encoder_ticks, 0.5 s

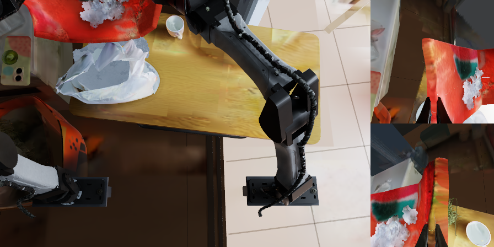R joints 35 125 115 -19 2 36, 522 47 245, 74 47 -49, 20 -84 -50, 10. L joints 18 98 97 -49 25 -10, 448 379 273, 68 -22 -69, 14 -89 43, 9. Camera -2 0 871, 23 -3 -97, 0 -100 3
2447,3467,3355,1826,2073,2462,10,2248,3158,3149,1491,2330,1934,9

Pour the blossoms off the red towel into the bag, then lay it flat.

2446,3454,3355,1834,2072,2461,0,2247,3161,3151,1483,2332,1935,0
